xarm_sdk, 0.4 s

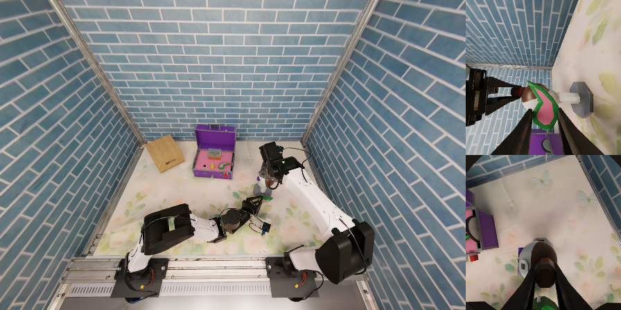R 342 -248 194, 50 -18 -85, -34 -94 0, 28. L 244 -195 121, 65 -76 -4, -10 -4 -99, 36. Camera -54 -58 801, 64 -1 -77, -1 -100 1
right.set_servo_cartesian([341.8, -247.5, 194.0, 179.9, -32.3, -19.8])
right.set_gripper_position(261)
left.set_servo_cartesian([243.8, -194.7, 120.5, -92.2, -6.0, -139.5])
left.set_gripper_position(338)

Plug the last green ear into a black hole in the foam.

right.set_servo_cartesian([341.7, -247.2, 193.8, 179.9, -32.3, -19.8])
right.set_gripper_position(366)
left.set_servo_cartesian([235.6, -185.2, 121.1, -93.1, -6.0, -139.6])
left.set_gripper_position(231)
